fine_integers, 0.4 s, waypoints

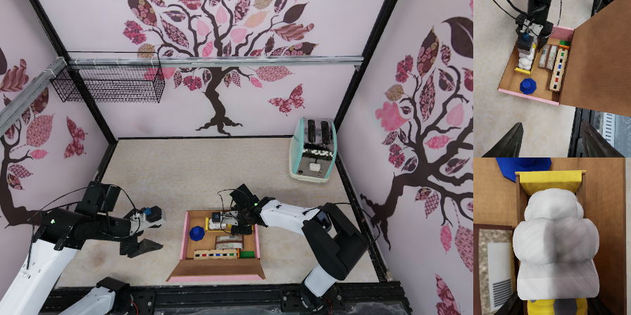R 250 -57 35, 21 40 -89, 98 -2 22, 53. L 128 160 238, 16 -65 -74, -97 -23 0, 61. Camera -143 -54 879, 65 -2 -76, -3 -100 0
25025,-5678,3517,-20473,-21080,-6660,5273,12791,15975,23759,20196,-15964,7815,6052

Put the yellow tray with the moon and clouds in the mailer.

25015,-5651,2484,-20531,-21133,-6364,4638,12785,15957,23771,20182,-15959,7817,6112
